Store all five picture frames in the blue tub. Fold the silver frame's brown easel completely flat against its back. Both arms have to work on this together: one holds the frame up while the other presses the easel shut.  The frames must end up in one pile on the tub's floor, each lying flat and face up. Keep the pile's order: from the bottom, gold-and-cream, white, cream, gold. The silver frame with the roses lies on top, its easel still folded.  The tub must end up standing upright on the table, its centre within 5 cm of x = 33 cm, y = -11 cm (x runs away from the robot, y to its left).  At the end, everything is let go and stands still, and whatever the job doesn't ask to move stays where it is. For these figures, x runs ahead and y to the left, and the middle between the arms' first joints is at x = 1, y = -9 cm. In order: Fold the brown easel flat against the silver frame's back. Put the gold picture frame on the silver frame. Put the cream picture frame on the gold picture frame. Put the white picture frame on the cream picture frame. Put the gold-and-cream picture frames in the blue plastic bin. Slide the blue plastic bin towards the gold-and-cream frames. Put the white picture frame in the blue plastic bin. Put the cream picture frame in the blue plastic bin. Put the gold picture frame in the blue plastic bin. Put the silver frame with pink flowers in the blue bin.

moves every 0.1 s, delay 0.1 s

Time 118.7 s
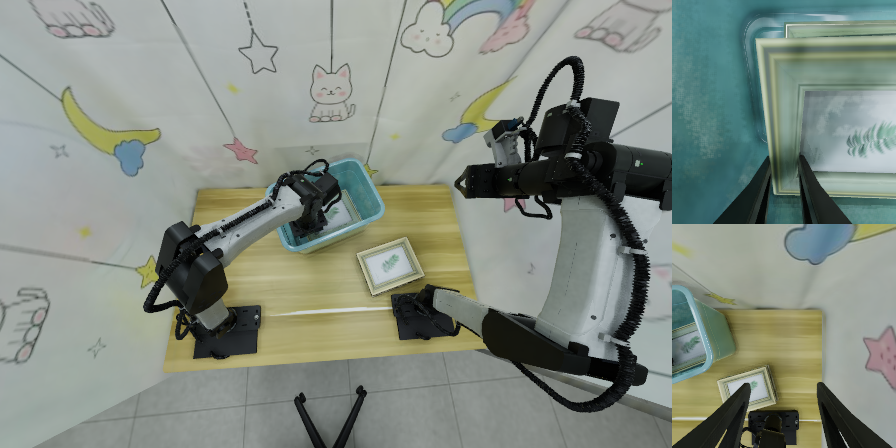C571 R587610313499588548600500503067 L485666302499600499590501543027

L499501501
L497502500
L495502498
L494500497
L494500497
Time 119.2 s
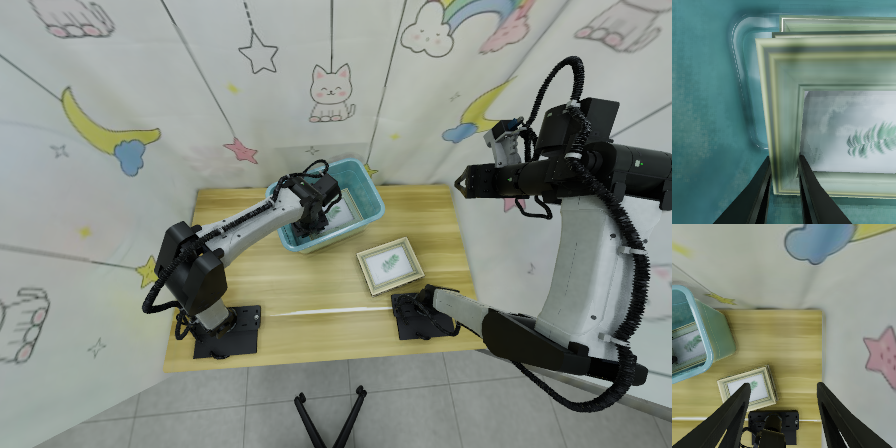C571 R587610313499588548600500503067 L486668303502600501590498543027

L494500497
L494500497
L494500497
L494500497
L494500497
L494500497
L494500497
L494500497
L494499497
L494500497
L494500497
L494499497499500501540
L494498497499500501540
L495496498499500501534
L499495500
L500490501
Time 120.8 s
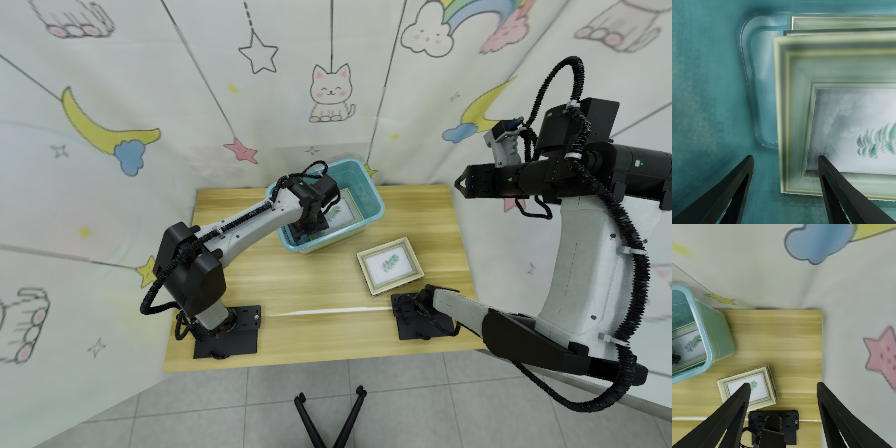C571 R587610313499588548600500503067 L484668302500600500590500543066

L500485501
L500470501
L501455501
L501442501
L498439498
L493440494
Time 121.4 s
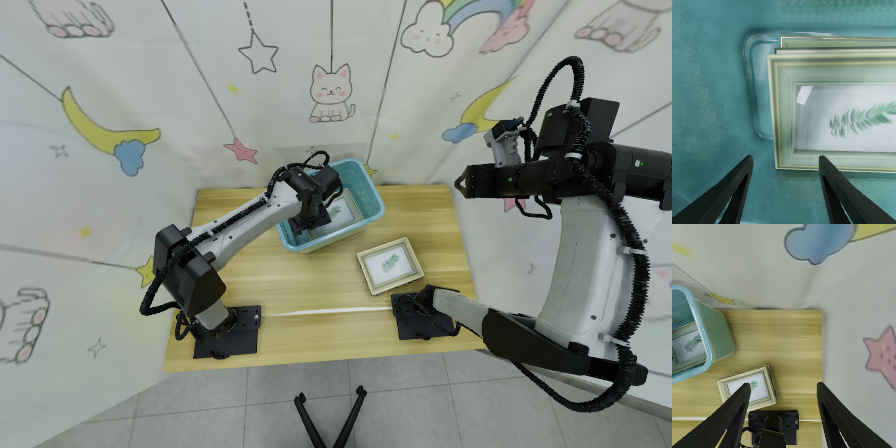C571 R587610313499588548600500503067 L487658304502600503590497543067

L491442491497500501500
L492444489500500499500
L492446487503501496500
L504458478503501496500
L516463471503501495500
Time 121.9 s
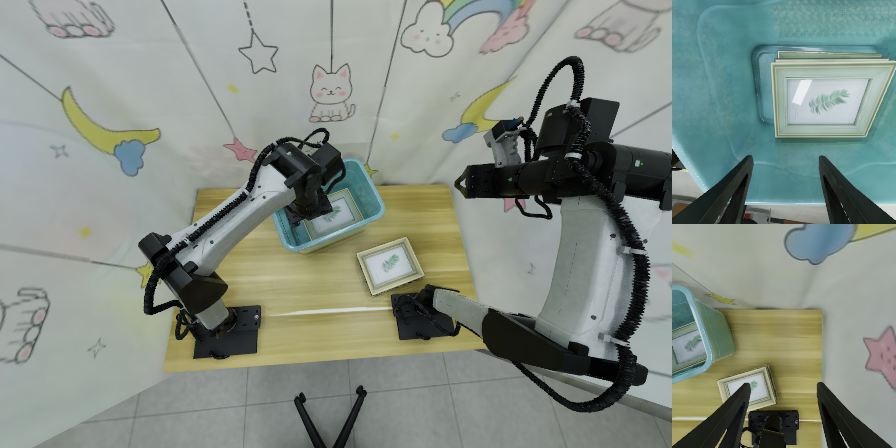C571 R587610313499588548600500503067 L487641305504600505590495543067

L526465466504501494500
L531468464503500493500
L529472466503499493500
L529475467502498494500
L520479476501497495500
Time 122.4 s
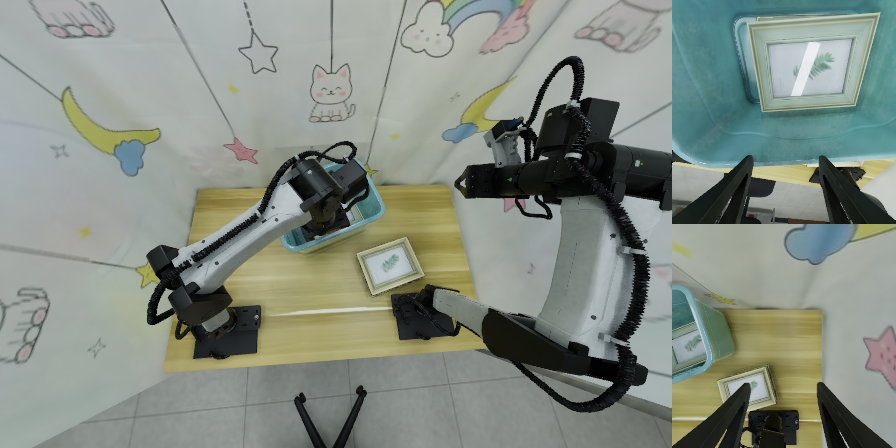C571 R587610313499588548600500503067 L499637293507600506592491538067

L522481477501497495500
L523487476500497496500
L529488472499498496500
L523488476500498496500
L523487477500498495500
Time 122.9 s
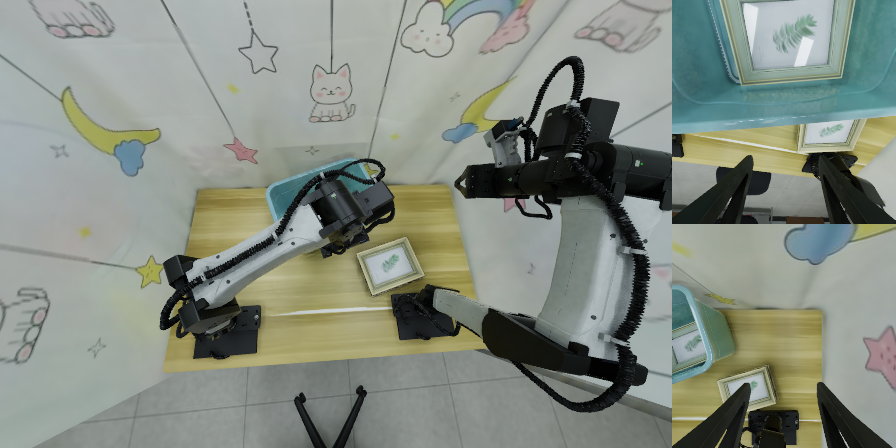C571 R587610313499588548600500503067 L511635284511599507592487537067

L524486476500497495500
L531486473500498493500
L524487477500499495500
L522489476499499495500
L525488478499498494500
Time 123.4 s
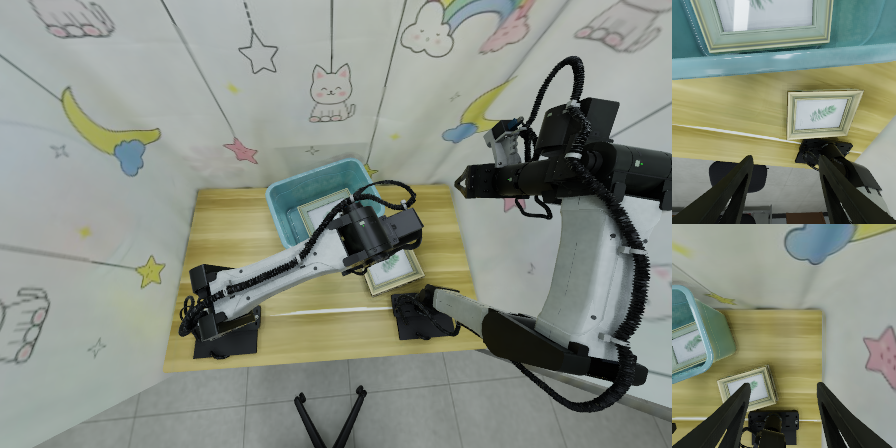C571 R587610313499588548600500503067 L522635275515599507592483536067

L530489473499498493500
L523489476499499494500
L518501478498499498500
L516510484498499501500
L519518484498499502500
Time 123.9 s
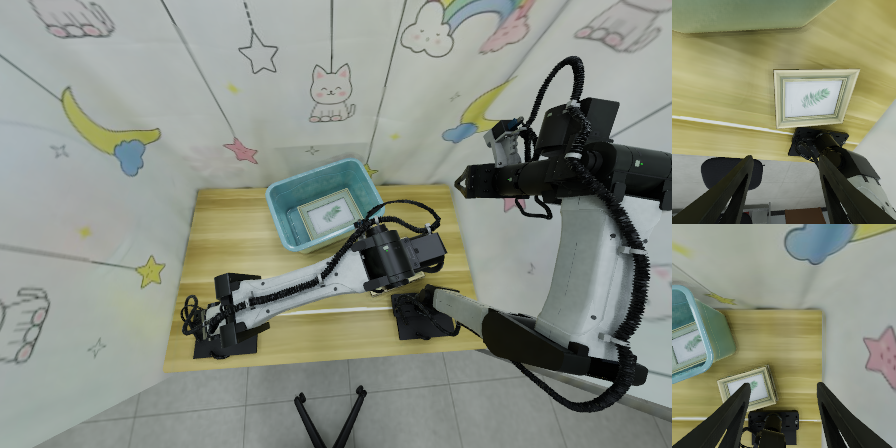C571 R587610313499588548600500503067 L531638267517598507591481536067

L514526487497500505500
L507529490497500507500
L503529496497500508500
L502517498498499505500
L501519498498499503500
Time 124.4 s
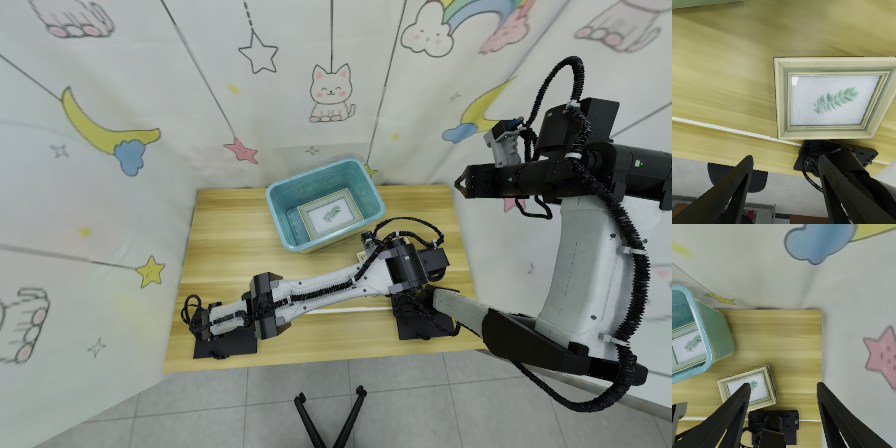C571 R587610313499588548600500503067 L535654263505600503593495535067

L501521498499499502500
L502522498499500501500
L505521499
L508519500500499496500
L507518500500499496500
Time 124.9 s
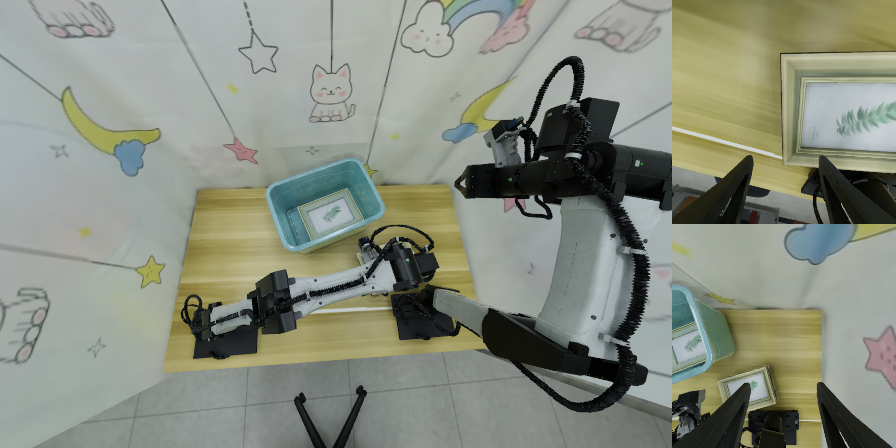C571 R587610313499588548600500503067 L532667263496600501593503535067

L510510500501500494500
L511503501501500493500
L510499500501500494500
L509497500500499494500
L508500500500499495500
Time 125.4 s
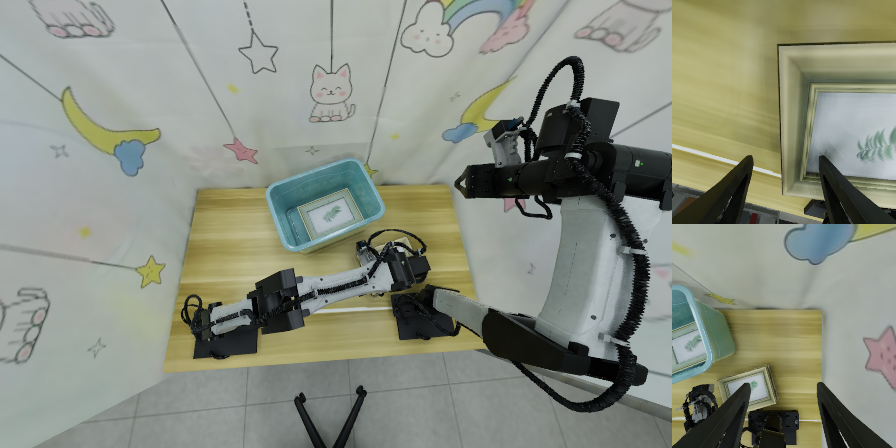C571 R587610313499588548600500503067 L532674263496600501593504535067

L508500500500499495500
L508502500500500496500
L508505500500500496500
L508508500500500496500
L508509500500499496500
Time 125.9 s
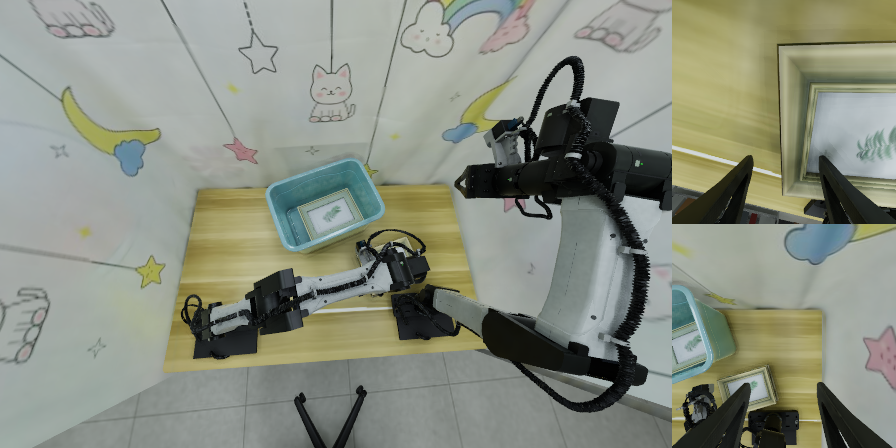C571 R587610313499588548600500503067 L532675263497600501593503535067

L508508500500499496500
L508508500500500497500
L507508500
L507508500
L508508500
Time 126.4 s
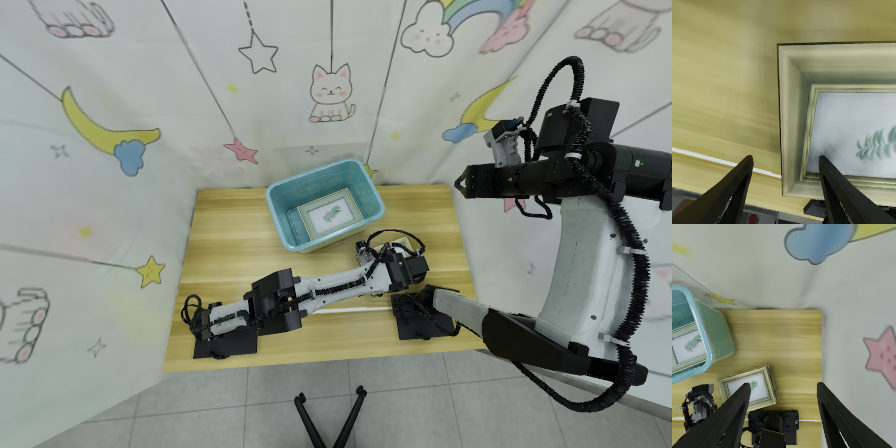C571 R587610313499588548600500503067 L532675263498600501594502535067

L508508500
L507508500
L507508500
L508508500
L507508500
L507508500
L507508500
L508508500
L506505500500499497460
L504501500500499497460
L498501498499500500460
L493500497498500502471
L494501497498500502474
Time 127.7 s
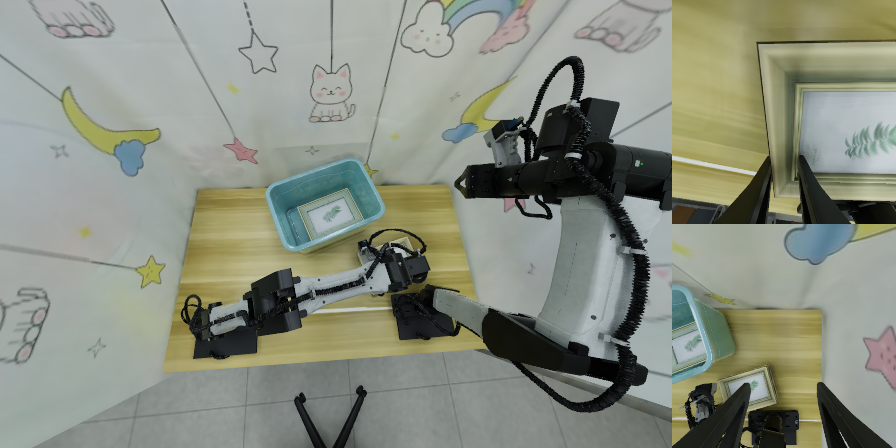C571 R587610313499588548600500503067 L535675263503600503593497535026

L494500497498500502474
L494487497498499502474
L494473497
L491456500
L489440502
L485426508500499497490
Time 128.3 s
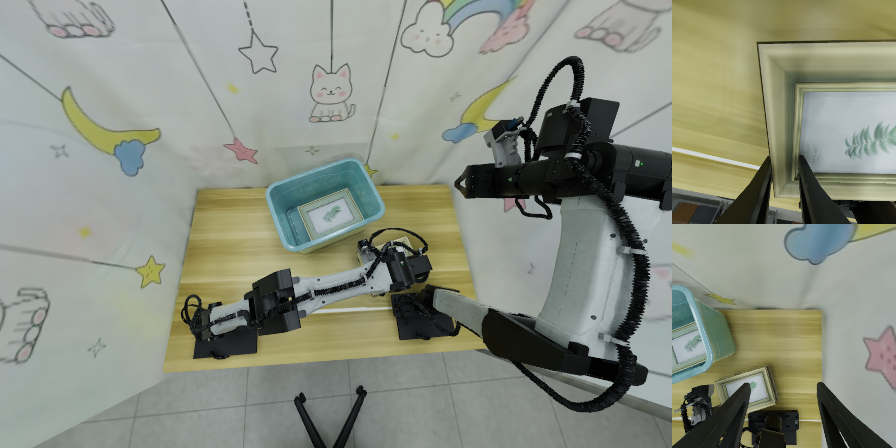C571 R587610313499588548600500503067 L534671263501600502593499536026

L478420511500498495490
L471414516502498491490
L476423513502499490490
L485432508502500489490
L486426507504501485490
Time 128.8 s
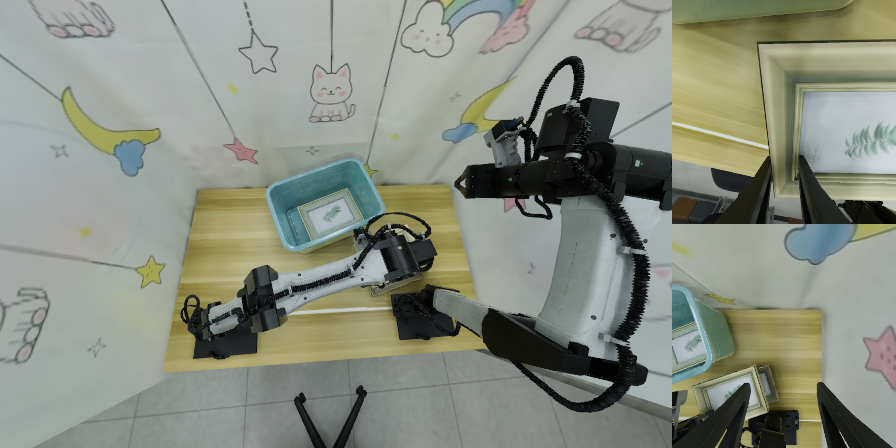C571 R587610313499588548600500503067 L529655268502600503592497538026

L481419512506500482490
L481426511505500484490
L475416516507499481490
L469429519506500485490
L465440523506500488490
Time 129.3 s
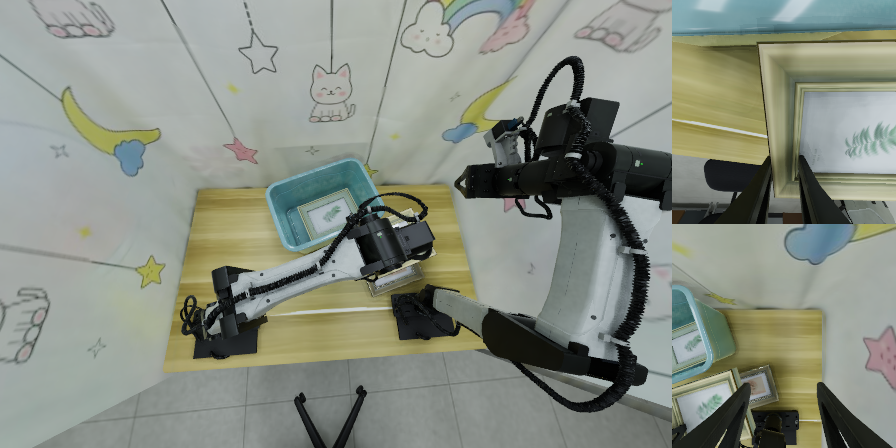C571 R587610313499588548600500503067 L526638272514599507591484539026

L460449527506500490490
L469459518504501492490
L469464517504502494490
L468468518505502494490
L461469522505502495490
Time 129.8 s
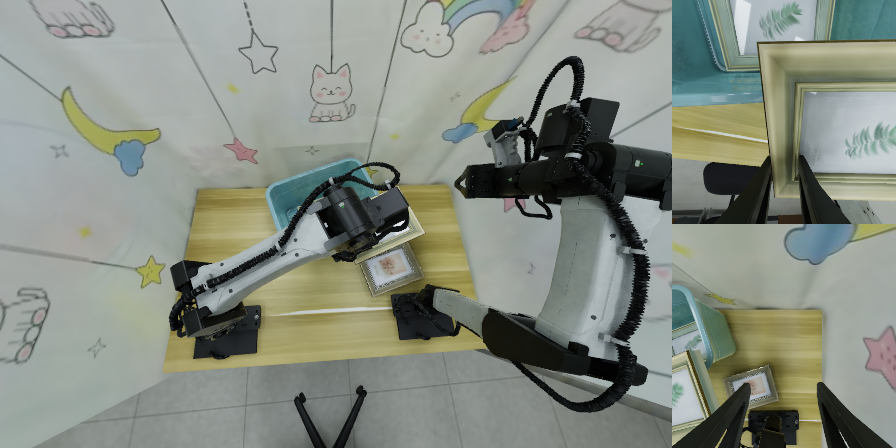C571 R587610313499588548600500503067 L515631282516598510589482541026

L467467519505501494490
L470464520506501492490
L468466519506502493490
L462469522506502495490
L469468518506502494490
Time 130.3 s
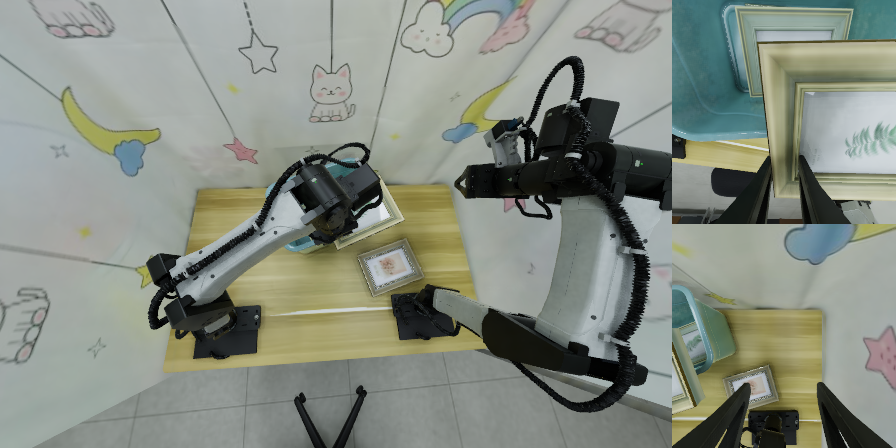C571 R587610313499588548600500503067 L503631292512599510589485542026

L469469518506502494490
L468470517507503495490
L463470520507503495490
L469469516507502495490
L477483509503502497490
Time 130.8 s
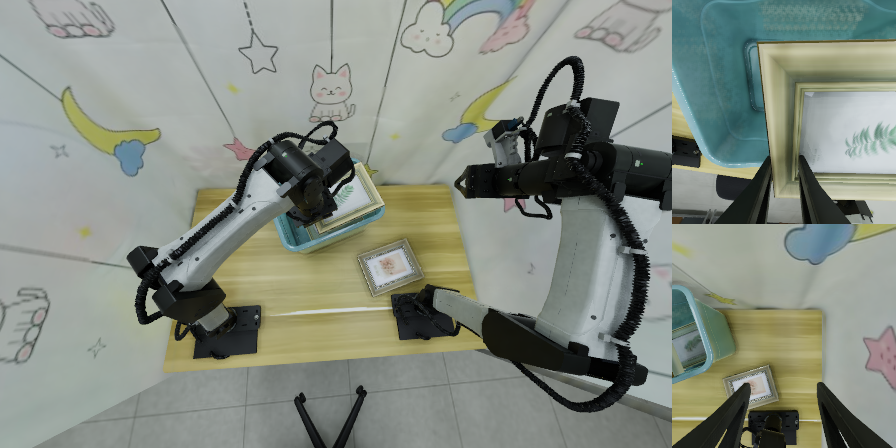C571 R587610313499588548600500503067 L491631302510599511589486544026

L484498502499503501490
L488501499498503501490
L492507499496502502490
L494515501494501504490
L496527500494501504490
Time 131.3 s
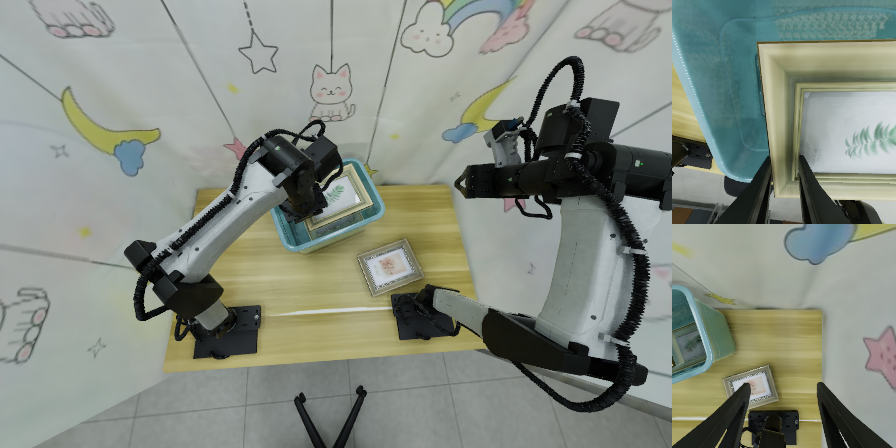C571 R587610313499588548600500503067 L486636304505600506590493543026

L497534499495501503490
L499522501
L505517508503500496490
L508515511505500493490
L507517510505500494490
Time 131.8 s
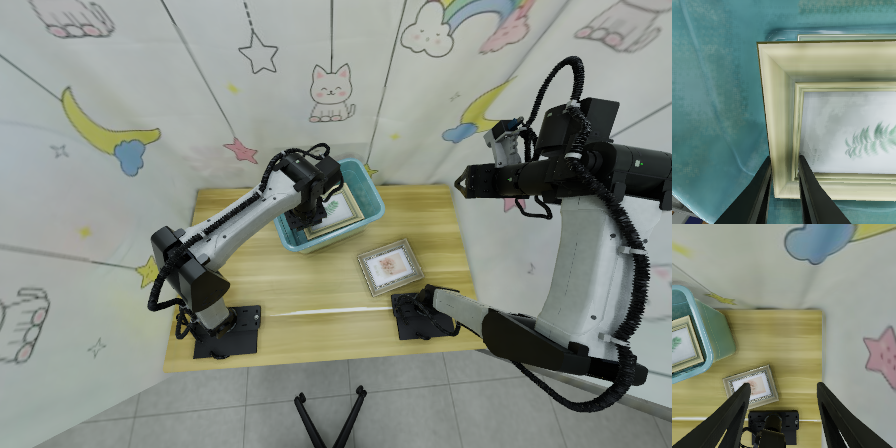C571 R587610313499588548600500503067 L483652301495600496590506543026

L506506510505500493490
L508500511506500492490
L508499511506500493490
L505500508505500494490
L503500506504500495490
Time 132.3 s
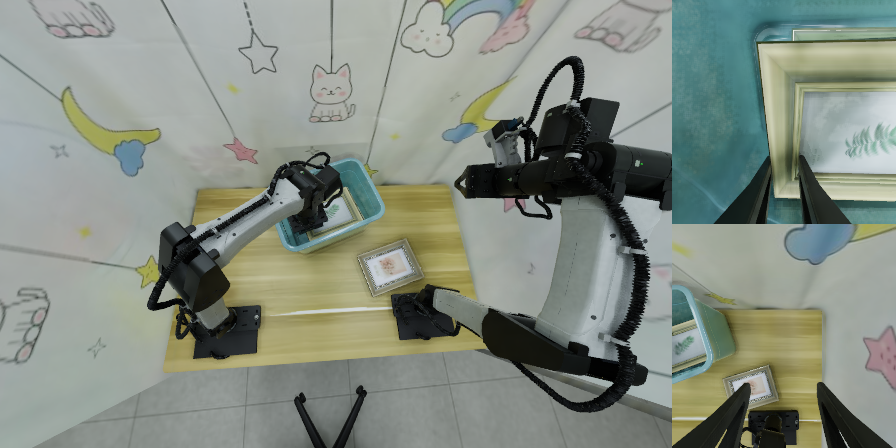C571 R587610313499588548600500503067 L485660302497600498591503542026

L500499503503499496490
L499500502502499497490
L498501502
L496502500
L494501499
